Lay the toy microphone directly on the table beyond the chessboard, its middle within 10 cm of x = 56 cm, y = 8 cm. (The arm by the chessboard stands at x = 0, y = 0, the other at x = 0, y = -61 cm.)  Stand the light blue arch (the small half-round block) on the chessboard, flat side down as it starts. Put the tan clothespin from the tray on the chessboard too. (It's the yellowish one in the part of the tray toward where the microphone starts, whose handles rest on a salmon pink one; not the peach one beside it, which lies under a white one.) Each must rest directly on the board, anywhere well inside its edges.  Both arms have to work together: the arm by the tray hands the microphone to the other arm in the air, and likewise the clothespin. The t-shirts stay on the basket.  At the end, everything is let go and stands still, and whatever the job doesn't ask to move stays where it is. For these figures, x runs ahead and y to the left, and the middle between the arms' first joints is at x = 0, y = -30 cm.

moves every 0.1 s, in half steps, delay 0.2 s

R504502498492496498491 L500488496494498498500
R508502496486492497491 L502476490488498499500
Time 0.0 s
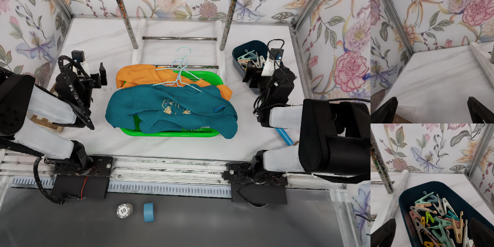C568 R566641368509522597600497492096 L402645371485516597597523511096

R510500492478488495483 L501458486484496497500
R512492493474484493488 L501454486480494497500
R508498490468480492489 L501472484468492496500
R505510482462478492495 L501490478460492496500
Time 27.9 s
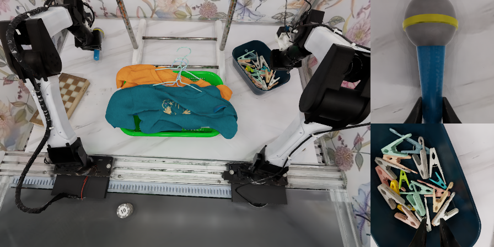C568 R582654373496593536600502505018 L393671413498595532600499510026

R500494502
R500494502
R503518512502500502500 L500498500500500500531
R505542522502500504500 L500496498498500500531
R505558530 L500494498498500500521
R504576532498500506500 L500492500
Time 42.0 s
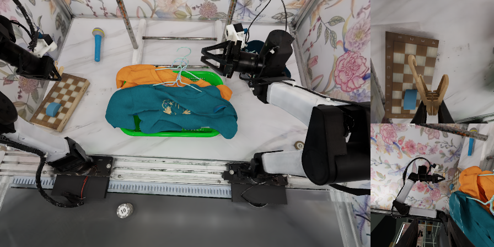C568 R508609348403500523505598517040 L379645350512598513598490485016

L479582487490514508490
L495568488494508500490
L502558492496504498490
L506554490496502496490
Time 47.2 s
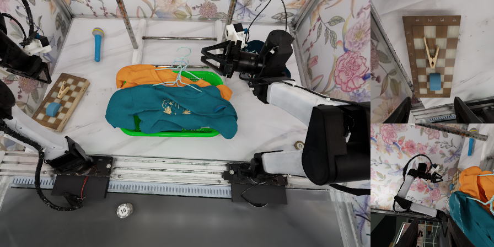C568 R508609348403500523505598517040 L370640348501600499596499472059

hold
hold
hold
hold
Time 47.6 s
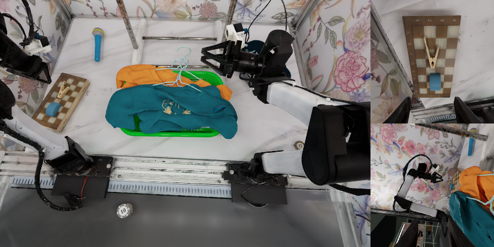C568 R508609348403500523505598517040 L370640348501600499596499472059

done
